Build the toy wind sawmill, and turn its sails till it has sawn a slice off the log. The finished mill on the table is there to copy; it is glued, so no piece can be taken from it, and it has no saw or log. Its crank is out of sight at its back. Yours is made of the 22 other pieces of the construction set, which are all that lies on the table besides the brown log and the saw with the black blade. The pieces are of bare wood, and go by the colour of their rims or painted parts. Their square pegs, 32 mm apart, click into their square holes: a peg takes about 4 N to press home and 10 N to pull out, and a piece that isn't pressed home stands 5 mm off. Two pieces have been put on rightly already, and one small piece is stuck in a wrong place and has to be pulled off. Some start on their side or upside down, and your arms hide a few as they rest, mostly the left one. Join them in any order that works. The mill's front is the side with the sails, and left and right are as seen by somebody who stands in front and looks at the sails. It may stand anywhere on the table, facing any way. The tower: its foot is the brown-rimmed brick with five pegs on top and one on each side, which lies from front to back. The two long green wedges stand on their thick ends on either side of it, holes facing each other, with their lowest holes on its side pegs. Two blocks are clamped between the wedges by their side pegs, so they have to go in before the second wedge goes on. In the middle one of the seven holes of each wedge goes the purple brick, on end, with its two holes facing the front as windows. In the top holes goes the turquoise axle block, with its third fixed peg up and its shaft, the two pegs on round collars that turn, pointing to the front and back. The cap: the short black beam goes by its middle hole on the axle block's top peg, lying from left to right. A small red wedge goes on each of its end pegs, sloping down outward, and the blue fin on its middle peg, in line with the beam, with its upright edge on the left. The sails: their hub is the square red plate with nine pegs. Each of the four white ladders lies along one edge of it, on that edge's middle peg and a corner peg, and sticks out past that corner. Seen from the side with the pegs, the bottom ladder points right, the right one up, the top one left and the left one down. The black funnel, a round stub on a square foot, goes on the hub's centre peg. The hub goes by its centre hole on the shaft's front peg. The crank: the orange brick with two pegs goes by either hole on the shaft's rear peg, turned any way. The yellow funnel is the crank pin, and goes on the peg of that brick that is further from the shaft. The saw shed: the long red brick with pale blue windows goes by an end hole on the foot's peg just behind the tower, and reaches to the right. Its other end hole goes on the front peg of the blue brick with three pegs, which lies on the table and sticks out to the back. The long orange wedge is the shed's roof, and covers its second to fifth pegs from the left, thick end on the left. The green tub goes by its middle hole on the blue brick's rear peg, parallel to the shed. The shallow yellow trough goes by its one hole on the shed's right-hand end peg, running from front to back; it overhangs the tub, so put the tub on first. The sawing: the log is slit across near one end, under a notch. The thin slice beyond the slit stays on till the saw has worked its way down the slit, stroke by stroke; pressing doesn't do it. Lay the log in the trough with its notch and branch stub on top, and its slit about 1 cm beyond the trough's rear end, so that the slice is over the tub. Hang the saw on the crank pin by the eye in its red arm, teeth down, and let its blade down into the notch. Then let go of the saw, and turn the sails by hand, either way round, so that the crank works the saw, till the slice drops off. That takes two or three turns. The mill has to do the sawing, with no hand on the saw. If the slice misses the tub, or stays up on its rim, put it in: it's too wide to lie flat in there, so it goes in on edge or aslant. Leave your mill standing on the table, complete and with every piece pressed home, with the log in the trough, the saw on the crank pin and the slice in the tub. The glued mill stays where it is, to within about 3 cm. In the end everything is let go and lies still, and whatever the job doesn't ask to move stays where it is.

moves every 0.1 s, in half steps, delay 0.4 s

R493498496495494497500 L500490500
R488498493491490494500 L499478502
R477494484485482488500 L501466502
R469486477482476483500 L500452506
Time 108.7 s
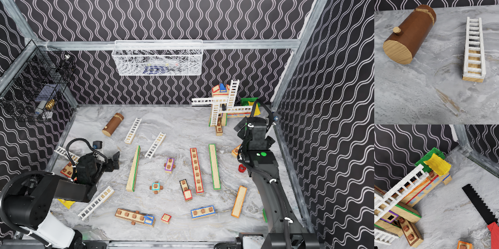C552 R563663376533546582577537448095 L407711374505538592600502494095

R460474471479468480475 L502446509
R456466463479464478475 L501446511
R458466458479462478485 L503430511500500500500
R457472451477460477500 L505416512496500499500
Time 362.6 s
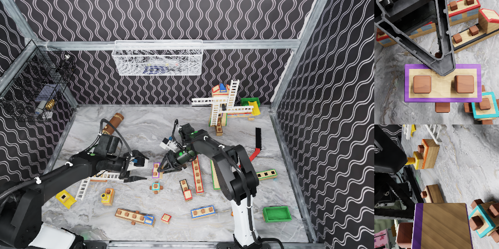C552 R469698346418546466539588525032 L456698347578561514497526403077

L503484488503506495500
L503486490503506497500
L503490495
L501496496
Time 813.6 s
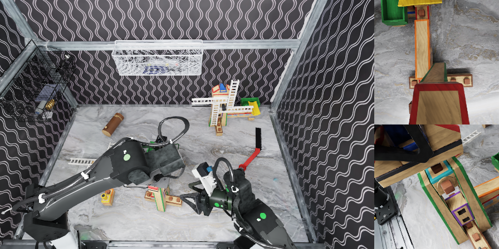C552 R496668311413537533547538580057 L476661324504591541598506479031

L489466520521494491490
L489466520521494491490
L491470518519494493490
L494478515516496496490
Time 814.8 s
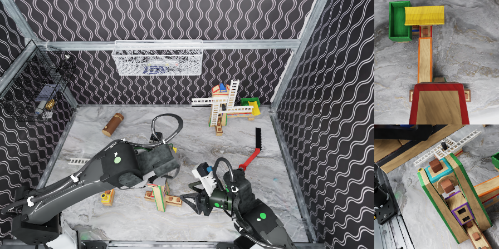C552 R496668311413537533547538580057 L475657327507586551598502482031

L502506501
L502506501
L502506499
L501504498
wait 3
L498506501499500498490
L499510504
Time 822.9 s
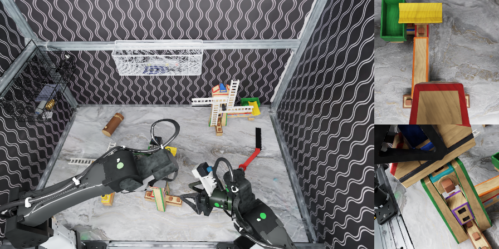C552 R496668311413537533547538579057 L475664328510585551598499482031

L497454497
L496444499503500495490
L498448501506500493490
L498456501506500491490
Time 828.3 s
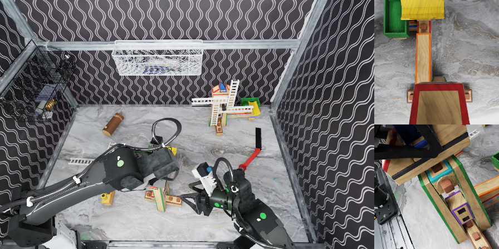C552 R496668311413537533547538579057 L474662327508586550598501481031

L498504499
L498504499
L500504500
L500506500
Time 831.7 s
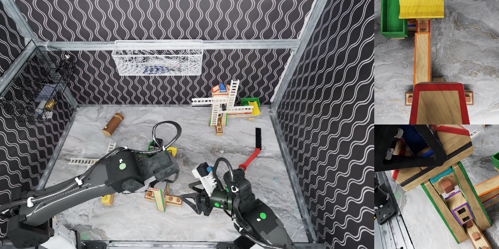C552 R496668311413537533547538579057 L474666327509586550598501481031

L491524487491502510490
L491526487489502510490
L491526487489502510490
L491526487489502510490
L491526487491502510490
L491526487491502510490
L491526487491502510490
L490526489491502510490
L490524489491500510490
L490526489491502510490
L492524490491502510490
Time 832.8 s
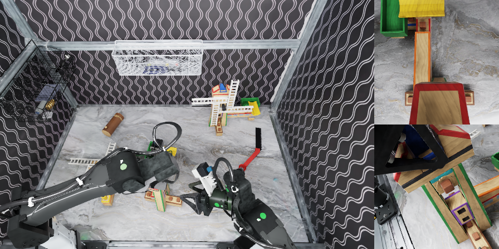C552 R496668311413537533547538579057 L474667327508586550598501481031

L492524490491502510490
L494524490492502508490
L494524490491502510490
L494524490491502510490
L494524490491502510490
L494524490491502510490
L494524490491502510490
L494524490492502508490
L494524490492502508490
L496518493494500507490
L498512493495500505490
L499508498497500503490
L500502500499500502490
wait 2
L498502499499500502516
L498502499499500502516
L498502499499500502514
L502492507
L504482509506498493500
L504480509506498493500
L503474503506498493500
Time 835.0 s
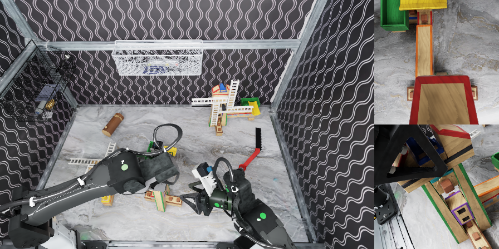C552 R496668311413537533547538579057 L473669326506588547598504481045

L502468499506500493500
L501464496505498495500
L498464493505498495500
L496466493
L494472492
L492470492
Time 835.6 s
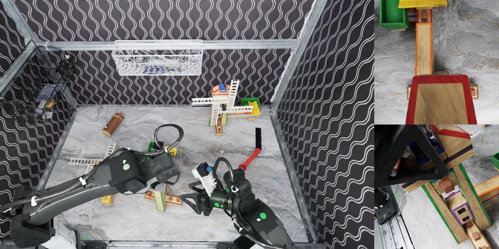C552 R496668311413537533547538579057 L474669326506588547598503481045

L492470492
L492468492
L492468492
L492466490
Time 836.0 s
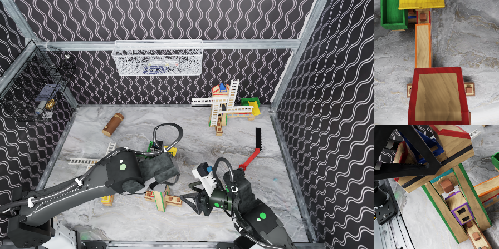C552 R496668311413537533547538579057 L474665324507588547598503480045

L492466490
L490470489
L489474489503496503500
L492466485
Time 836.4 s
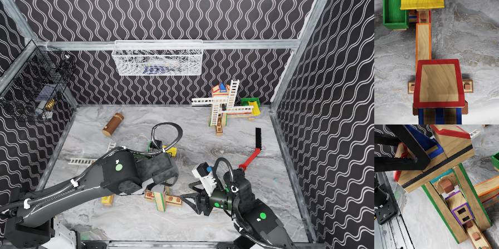C552 R496668311413537533547538579057 L473662323508588548598502480045

L495454480503498503500
L495464486
L489482493
L485498500501496504500
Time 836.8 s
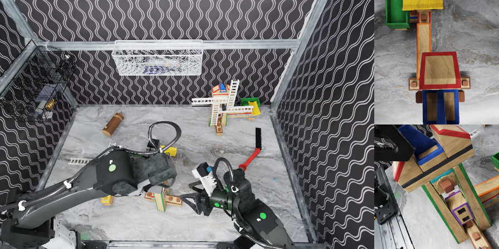C552 R496668311413537533547538579057 L473658321509587548598501480045

L491500502
L495500503
L495500503
L495498503
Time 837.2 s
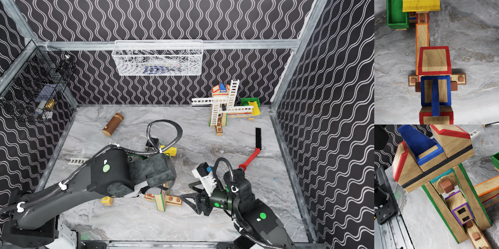C552 R496668311413537533547538579057 L473653318509587548598501480045

L497500503
hold
hold
hold
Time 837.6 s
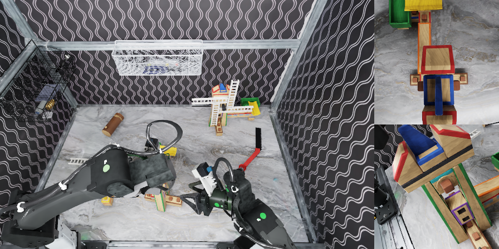C552 R496668311413537533547538579057 L473653318509587548598501480045

hold
L499492502502500492500
L499486504504500485500
L488472515510498472500
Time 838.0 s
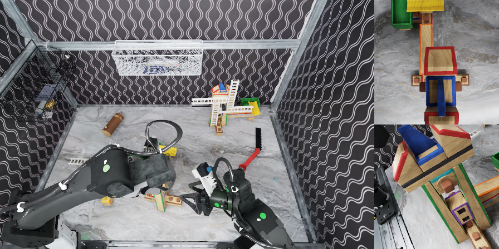C552 R496668311413537533547538579057 L472653318508587549598502481045

L478452529513498458500
L464442548518498457500
L461442560519500460500
L470454558517504467500
L472468557514506477500
L470472556515508481500
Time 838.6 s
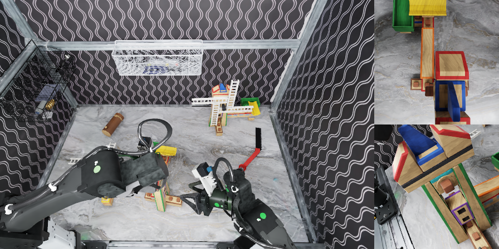C552 R496668311413537533547538579057 L468652321513584552599494484045

L464472557516508486500
L456470555520508489500
L453466552521510491500
L452468549520510493500
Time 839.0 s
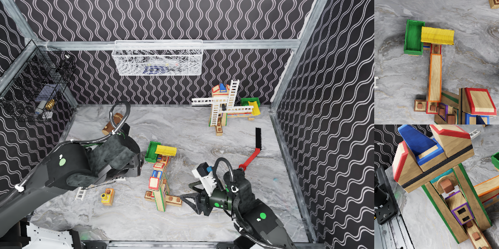C552 R496668311413537533547538579057 L458647331520578559598483489045

L448468546519510497500
L447470544520510501500
L445472543520512503500
L442474538521512506500
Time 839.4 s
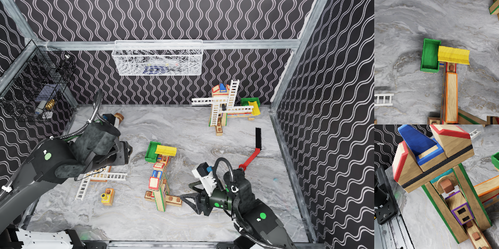C552 R496668311413537533547538579057 L447645340519574565598482492045

L441472536521510506500
L441470534523510508500
L438472531522510510500
L435474528522510512500
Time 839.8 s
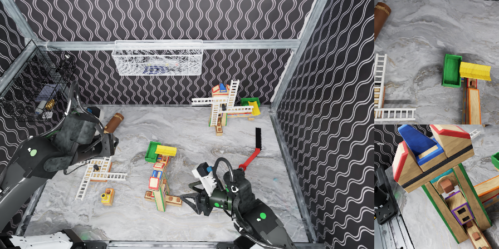C552 R496668311413537533547538579057 L436644346515571568599485495045

L436478524521510514500
L434480522519512515500
L435484518519512515500
L433486517518512517500
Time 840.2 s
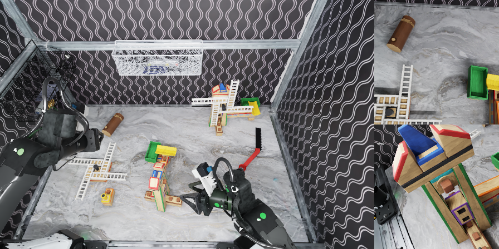C552 R496668311413537533547538579057 L422644352508569572600491498045

L439496513514512518500
L441502511512512518500
L442508509509512519500
L448522507504512516500
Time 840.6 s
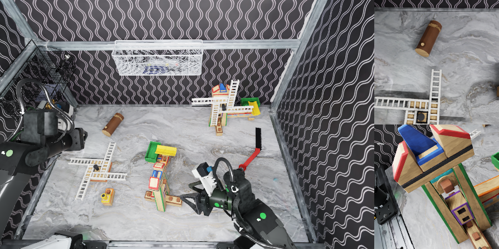C552 R496668311413537533547538579057 L405646354498567574600501502045

L455530505503514513500
L462536504499514510500
L472546503496514507500
L485550502495514503500
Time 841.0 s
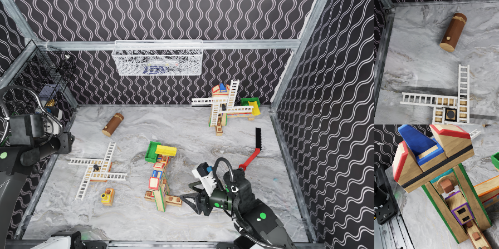C552 R496668311413537533547538579057 L392651353490569572599510505045

L493558502492514500500
L500564500488514497500
L506568500487512494500
L513572499484512491500
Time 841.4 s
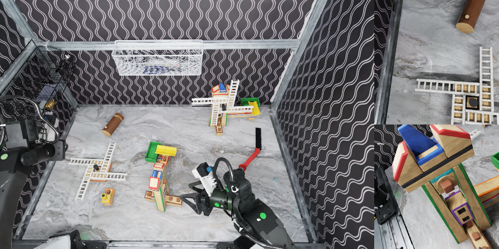C552 R496668311413537533547538579057 L384662351486575565599514504045

L516574494484510490500
L517572490482510489500
L519574484482508489500
L519572482480508489500
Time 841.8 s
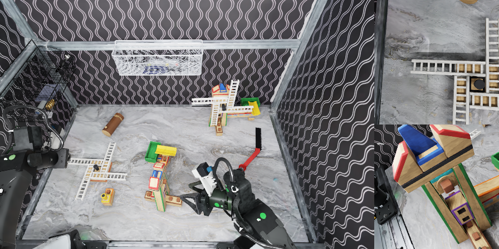C552 R496668311413537533547538579057 L382675348488583555599513501045

L521576477480508489500
L521570475481508487500
L518546486490508489500
L519536493494508490500
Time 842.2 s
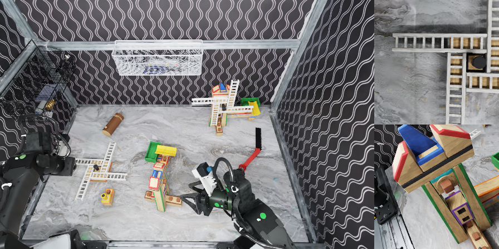C552 R496668311413537533547538579057 L383688343492590542600510498045

L518532496496506491500
L518536494494506490500
L518534496496506491500
L516524502500506492500
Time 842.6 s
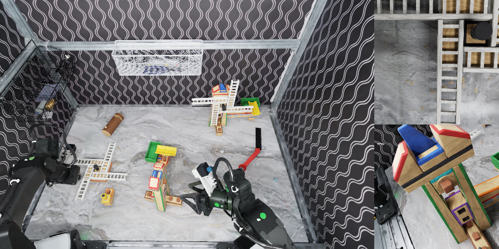C552 R496668311413537533547538579057 L385698338495595529600506497045

L514518510504506493500
L512516516506504493500
L511516520506504493500
L511518520506506493500
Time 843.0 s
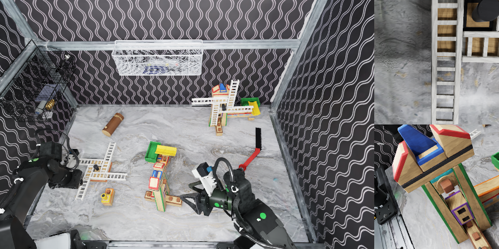C552 R496668311413537533547538579057 L386704335497597523600504497045

L513516520508506494500
L514516518508506494500
L514510518508506494500
L512504518508506494500
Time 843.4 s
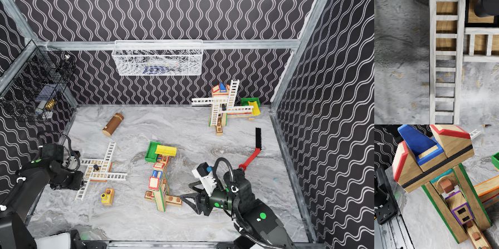C552 R496668311413537533547538579057 L386707335497598522600504497045

L512502516508504494500
L513500514508504494500
L513500512506504493500
L513500512506506493500
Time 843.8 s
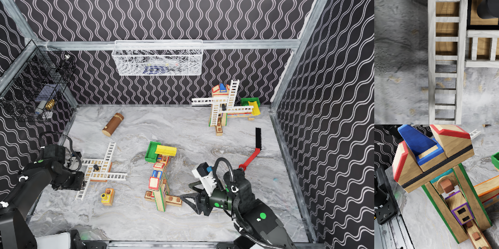C552 R496668311413537533547538579057 L385709335497598522600504496045

L512500509506504493500
L511500507503504495500
L507500504
L503498503
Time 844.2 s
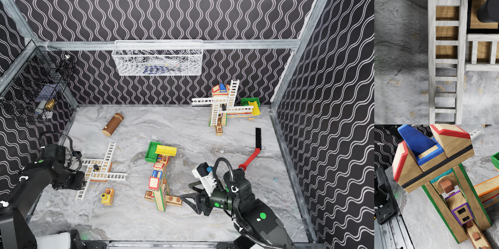C552 R496668311413537533547538579057 L386709336498597523600503496045

hold
hold
hold
hold
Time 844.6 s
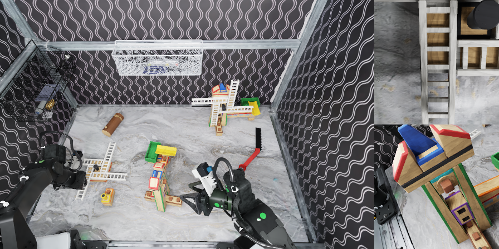C552 R496668311413537533547538579057 L387709337500597525600501495045

L498512508
L498526516504500501500
L499540520
L499546520
